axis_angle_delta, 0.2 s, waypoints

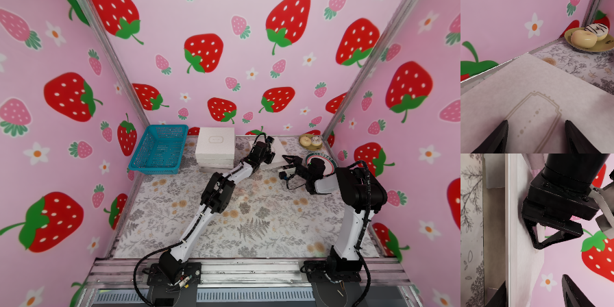R 498 -214 69, 79 58 -21, 21 6 97, 50. L 577 -144 56, 71 -58 -40, -63 -77 0, 61. Camera -51 89 798, 64 -1 -77, -1 -100 0

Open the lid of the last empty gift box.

right position: 0.0 0.2 -1.8; rotation: 0.26 0.92 -0.31 2.0; gripper: 4.8
left position: -0.5 -0.3 -0.8; rotation: 0.36 0.64 -0.68 1.5; gripper: 6.2
